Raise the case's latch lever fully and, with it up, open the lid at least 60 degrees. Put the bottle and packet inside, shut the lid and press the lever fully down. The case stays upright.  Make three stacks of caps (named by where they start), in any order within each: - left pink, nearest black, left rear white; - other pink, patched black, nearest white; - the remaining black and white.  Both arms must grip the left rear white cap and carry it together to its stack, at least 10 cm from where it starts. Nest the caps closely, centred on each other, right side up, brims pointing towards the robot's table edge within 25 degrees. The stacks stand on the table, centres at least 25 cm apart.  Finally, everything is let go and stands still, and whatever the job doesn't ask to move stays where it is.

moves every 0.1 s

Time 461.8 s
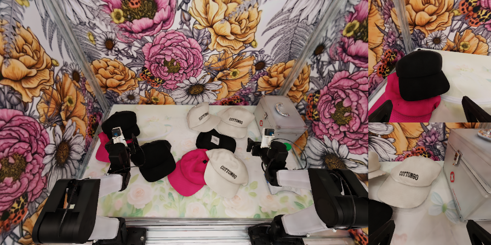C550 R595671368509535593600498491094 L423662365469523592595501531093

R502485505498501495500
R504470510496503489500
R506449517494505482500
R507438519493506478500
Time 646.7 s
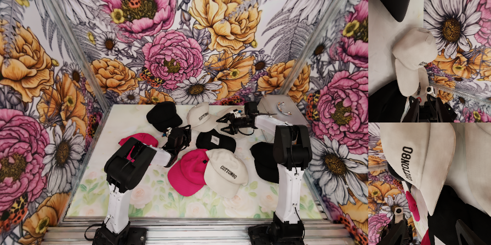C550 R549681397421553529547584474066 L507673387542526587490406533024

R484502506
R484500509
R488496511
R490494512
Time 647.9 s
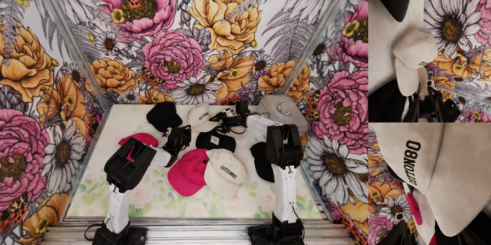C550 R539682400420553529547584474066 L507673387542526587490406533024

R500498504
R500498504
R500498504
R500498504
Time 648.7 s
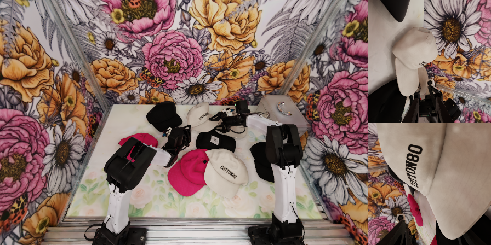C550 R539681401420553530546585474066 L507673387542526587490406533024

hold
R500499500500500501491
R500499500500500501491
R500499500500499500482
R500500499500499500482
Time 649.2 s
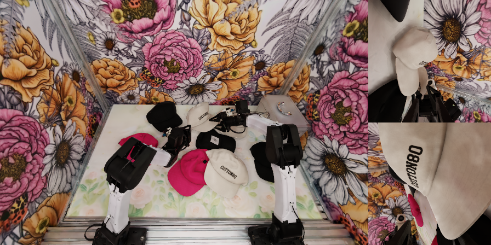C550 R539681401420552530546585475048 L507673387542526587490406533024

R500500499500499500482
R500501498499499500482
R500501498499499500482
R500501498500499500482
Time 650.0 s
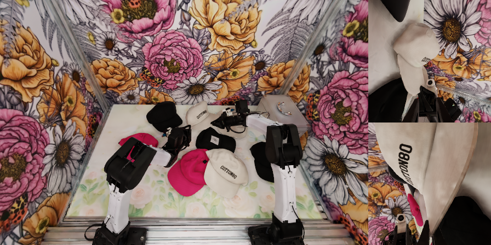C550 R539681401420553529547585474005 L507673387542526587490406533024

hold
hold
hold
hold
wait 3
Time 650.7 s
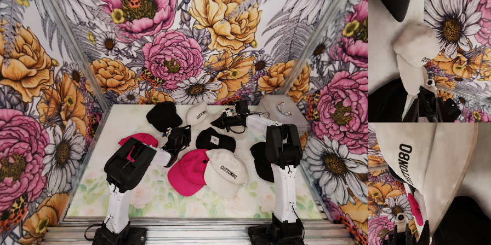C550 R539681401420552529546585475005 L507673387542526587490406533024

hold
R496496500500506501496
R492494499500512502496
R488489498499519502496
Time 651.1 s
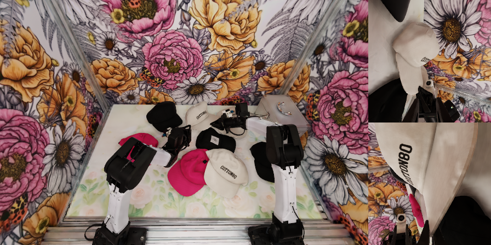C550 R538682400420550533543587474005 L507673387542526587490406533024

R485484499498524502496
R484481502498528503496
R486479506499531504496
R489477509499533504496
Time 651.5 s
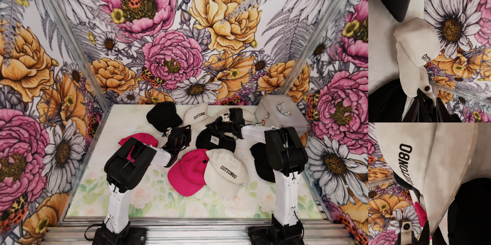C550 R532681396425549545537587466005 L507673387542526587490406533024

R492476511500533504496
R499477512501527503496
R502477512502525503496
R503477512503523503496
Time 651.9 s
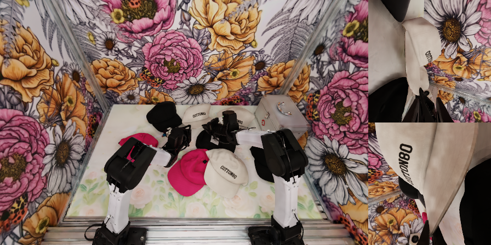C550 R527679396436549559525586456005 L507673387542526587490406533024

R502477510503522503496
R501476508503519503496
R500476507504518503496
R501475507504518503496
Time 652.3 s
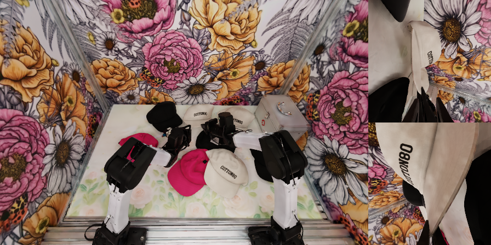C550 R525679396444549567518586452005 L507673387542526587490406533024

R501475507504518503496
R502476507504515502496
R505477507505511502496
R507478507505509501496
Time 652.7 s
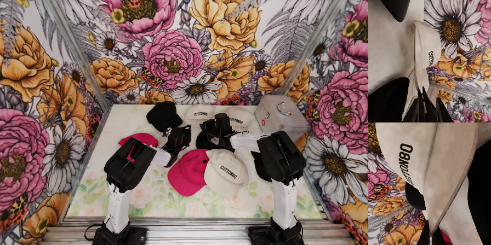C550 R524678396449549571513586450005 L507673387542526587490406533024

R507478507505507501496
R506478506505506501496
R506478506505505500496
R504479505505504500496
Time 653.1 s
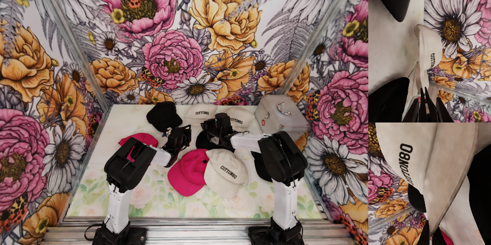C550 R525676397452547574510587451005 L507673387542526587490406533024

R502483504504503500496
R500491503
R499497502
R498499501
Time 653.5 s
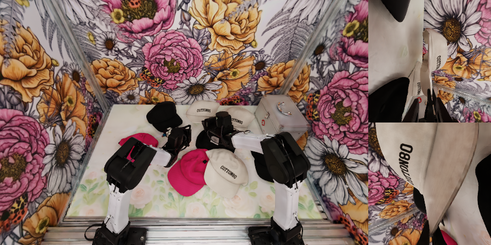C550 R526673398454546576509588453005 L507673387542526587490406533024

R497500501
R498500501
R498499501
hold
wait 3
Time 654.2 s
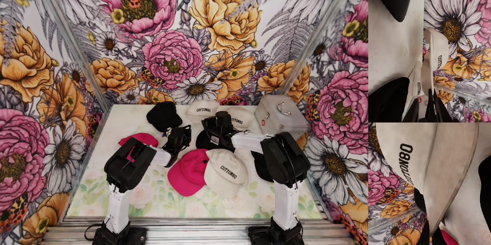C550 R526672398454545577509588453005 L507673387542526587490406533024

R499502500
R499502500
R499502500
R499502500 L503499510501500497519
R500503499 L507498519502500495520
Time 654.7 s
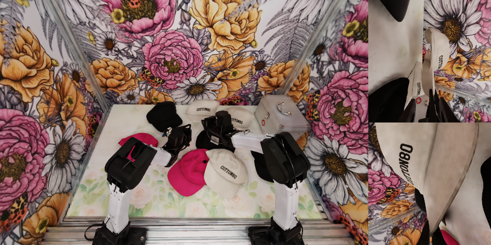C550 R526672398454545577509588454005 L508673388542526587489406533038

R500503499 L509499525503500494511
R500504499 L509498523503500494500
R500504499 L503496516502499495500
R500504499 L501495515502499496500
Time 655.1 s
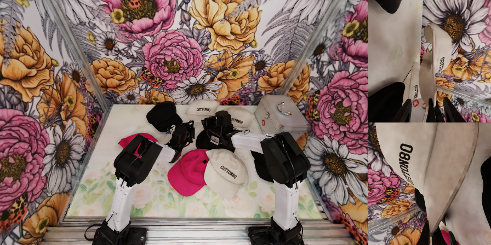C550 R526672398454545577509588454005 L512675394544524587487406532044

R500503499 L500495514502499497500
R500503499 L500497515
R500503499 L498500511
R500503499 L497501509
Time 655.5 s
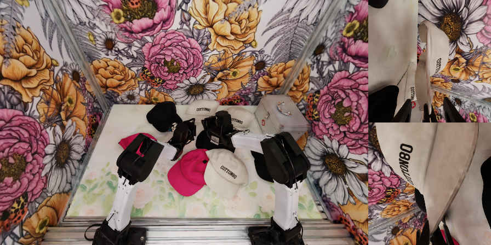C550 R526672398454545577509588454005 L514673397544521587485406530044

R500503499 L497502510
R500503499 L498502511
R501503500 L498503512
R501503500 L497503510
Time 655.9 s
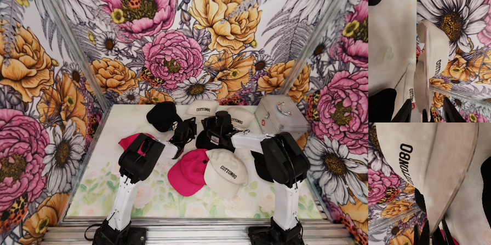C550 R526672398454545577509588454005 L515674399544520588484406530044

R501503500 L496503507
R501503500 L495503504
R501502500 L495502504
L495502504
